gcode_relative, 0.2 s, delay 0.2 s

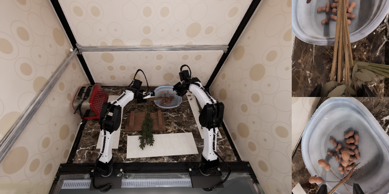R 535 -189 164, 46 17 -87, -65 -60 -47, 34. L 498 58 118, 36 -49 -79, -92 -7 -38, 51. Camera -127 67 896, 64 -1 -77, -1 -100 0

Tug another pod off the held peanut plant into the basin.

T1 G91 G1 X-0.4 Y-0.5 Z-1.2 A-0.1 B0.3 C0.0 S34.4
T2 G91 G1 X0.0 Y0.0 Z0.0 A0.0 B0.0 C0.0 S12.3
